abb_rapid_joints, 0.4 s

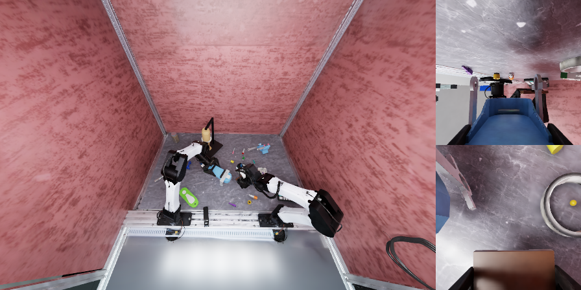R joints 40 72 36 -22 2 5, 235 -118 75, 43 30 -85, 58 -82 0, 68. L joints -21 118 87 -71 53 -75, 276 55 107, -40 -70 -59, 86 -50 0, 68. Camera -130 52 873, 64 0 -77, 1 -100 1
T_ROB_R: MoveAbsJ [40.4,71.9,36.4,-22.4,2.2,4.7], vmax, fine, tool0;
T_ROB_R: g_MoveTo 67.6;
T_ROB_L: MoveAbsJ [-21.2,118.2,86.5,-70.5,52.8,-74.7], vmax, fine, tool0;
T_ROB_L: g_MoveTo 67.8;

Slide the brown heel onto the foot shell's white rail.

T_ROB_R: MoveAbsJ [44.7,72.7,60.2,-47.8,-5.5,-8.6], vmax, fine, tool0;
T_ROB_R: g_MoveTo 26.2;
T_ROB_L: g_MoveTo 27.1;
